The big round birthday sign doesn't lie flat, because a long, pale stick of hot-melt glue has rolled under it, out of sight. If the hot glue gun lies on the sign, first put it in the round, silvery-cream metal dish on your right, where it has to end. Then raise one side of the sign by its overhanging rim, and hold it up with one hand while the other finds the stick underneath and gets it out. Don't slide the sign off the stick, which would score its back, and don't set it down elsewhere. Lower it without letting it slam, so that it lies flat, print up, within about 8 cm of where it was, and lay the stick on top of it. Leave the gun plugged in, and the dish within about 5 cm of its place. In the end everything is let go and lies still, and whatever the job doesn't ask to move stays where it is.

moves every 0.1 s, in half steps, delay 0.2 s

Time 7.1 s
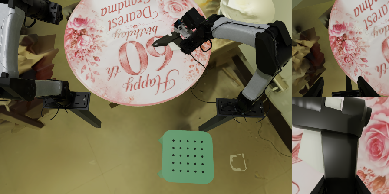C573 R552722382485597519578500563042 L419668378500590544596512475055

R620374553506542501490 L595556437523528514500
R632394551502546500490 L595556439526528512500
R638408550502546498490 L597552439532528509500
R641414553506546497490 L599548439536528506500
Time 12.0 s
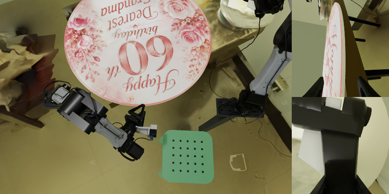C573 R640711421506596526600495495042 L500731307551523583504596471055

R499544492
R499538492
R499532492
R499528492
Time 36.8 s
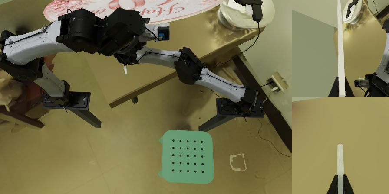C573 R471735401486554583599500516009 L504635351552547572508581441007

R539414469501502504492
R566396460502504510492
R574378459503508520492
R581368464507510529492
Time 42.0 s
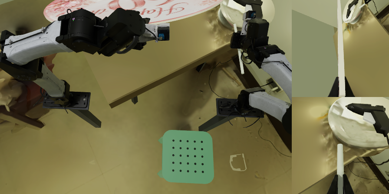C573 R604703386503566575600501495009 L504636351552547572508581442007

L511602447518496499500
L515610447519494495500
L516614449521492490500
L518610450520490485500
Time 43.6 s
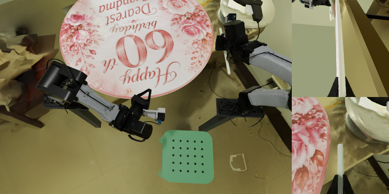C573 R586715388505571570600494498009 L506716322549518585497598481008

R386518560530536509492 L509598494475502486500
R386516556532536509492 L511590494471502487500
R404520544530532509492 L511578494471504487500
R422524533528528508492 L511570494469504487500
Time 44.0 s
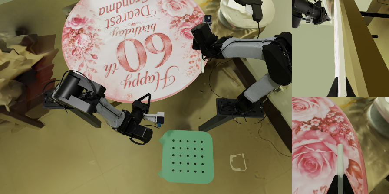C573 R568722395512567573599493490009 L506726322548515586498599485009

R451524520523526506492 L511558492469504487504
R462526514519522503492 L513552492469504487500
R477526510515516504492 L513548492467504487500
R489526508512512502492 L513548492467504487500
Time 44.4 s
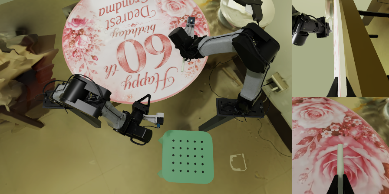C573 R553727400517560578598497481009 L506729322548514587498599485009

R501522504510510500492 L513546492469504487500
R502522502506508501492 L513546492469504487500
R504522499504506499492 L513542492470504489500
R504518497 L513534492470506489500
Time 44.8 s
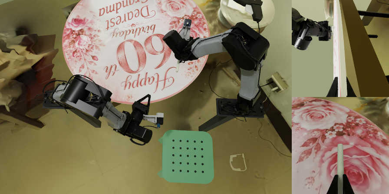C573 R550729401520556581597499477009 L506730322548514587499599485010

R504514497 L513528492472506490500
R505514495 L513526492474506492504
R505514495 L514522489477506494500
R505514495 L514520489479506495500
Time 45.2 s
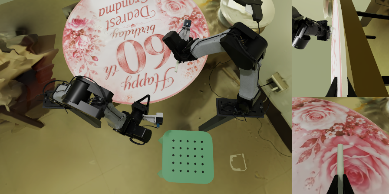C573 R550730401520555581597501476009 L506732322548515586501598482012

R505512495 L510516488484506499504
R505510495 L510514488488506498500
R504508497 L510510488490506500500
R504506497 L506506489494504501504
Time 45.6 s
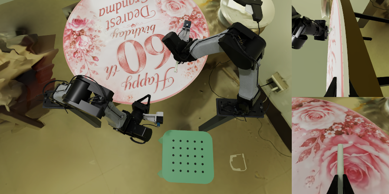C573 R550731401521554582597500475009 L506734322549519585504597476015

R504504497 L506506489496504503500
R502504498 L506504489
L505500491
L505500493
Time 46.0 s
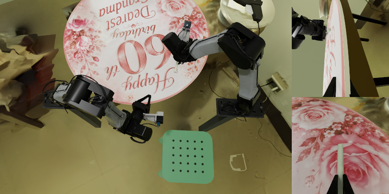C573 R550732401522554581597500474009 L507735322549521584505596473016

L505500495
L505500495
L505500495
L503500495
L503500495
L501502496
L501502496
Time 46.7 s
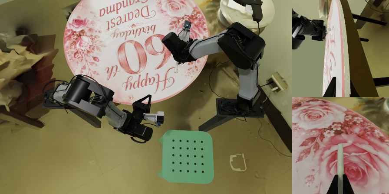C573 R551732401522554581597500474009 L507735322549521584505596473016

hold
hold
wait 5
R498500500498500500538 L498502498500502502538
R498500500498500500538 L498502498500502502538
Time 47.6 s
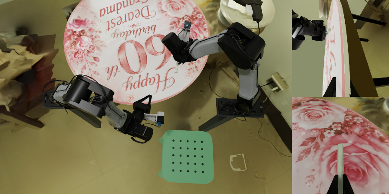C573 R551732401522554581597499474009 L508735322549522584505596473016

R500496502500500500526 L484486515517494505524
R498494502 L461476545537486514500
R498494502 L456472552541484515500
R498494502 L458470550541484513500
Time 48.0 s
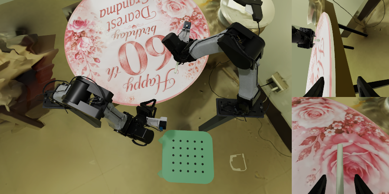C573 R551733400522555581597498475046 L513739314558535574506588454053

R498494502 L462468549540482510500
R498488498 L467462536535484502500
R497480492 L471460519530486497500
R493462481 L467458495523488494500
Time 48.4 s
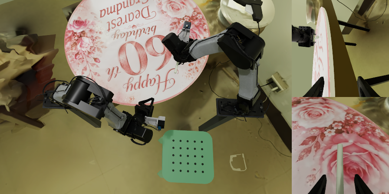C573 R551733400522555581597498475046 L510740317555534576500591460054

R491446469 L463452476519490491500
R489422459 L462444454516490487500
R489402457507504505500 L456438442515492483500
R493404461507506505500 L454440453517492483500
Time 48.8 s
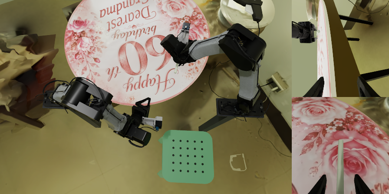C573 R549731396521557580597496476046 L505740316551533579496593464054

R502414463508508501500 L450448468522492488500
R514436473506508497500 L456462489525494492500
R519452483506508497500 L467466499525498494500
R519462493508508497500 L483468505521502492500
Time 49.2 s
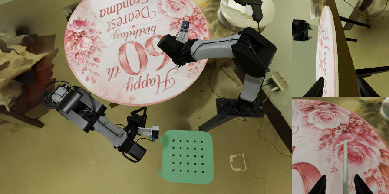C573 R545719390518557580598500478046 L501735304550533580501592461054

R514466502510508498500 L496470503519504491500
R509466505510506500500 L504474501516506489500
R507466507511506502500 L508474499516506489500
R507468507511504502500 L510476498517506491500
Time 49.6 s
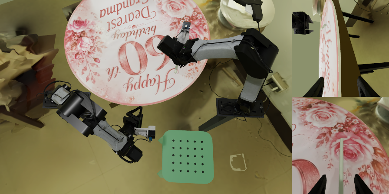C573 R546718388521558579597497477046 L497734305547532583502593464054

R505468507511504502500 L510476498517506491500
R505470507511504502500 L512478496517508491500
R503478506509504503500 L510480496515508493500
R502490502 L508484497511506494500
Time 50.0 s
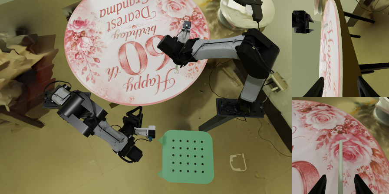C573 R547716388521557580597498476046 L497733305547530583503594465054

L508488499507504495500
L506492499506502497500
L502496500
hold
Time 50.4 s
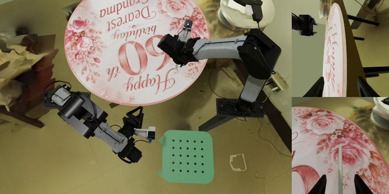C573 R547714389522554581597499474046 L498731305550524583504595470054

hold
hold
hold
hold
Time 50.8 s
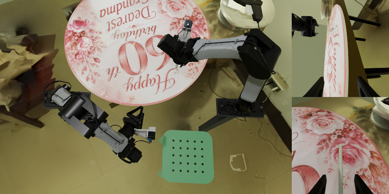C573 R547714388522554581597499474046 L498730305550523583505596471054

hold
hold
hold
hold
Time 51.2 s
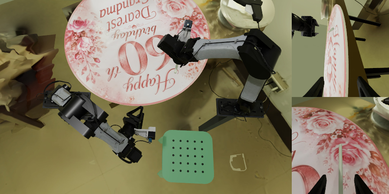C573 R547714388522554581597499474046 L498730305550523583505596471054

hold
hold
hold
hold
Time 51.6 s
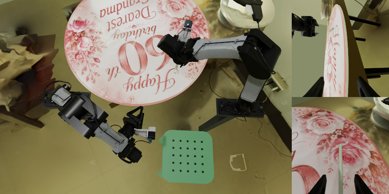C573 R547714388522554581597499474046 L498730305550523583505596471054

hold
hold
hold
hold
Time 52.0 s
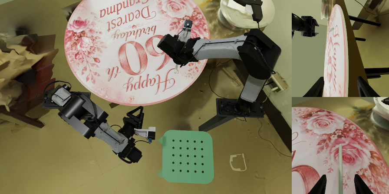C573 R547714388522554581597499474046 L498730305550523583505596471054

done
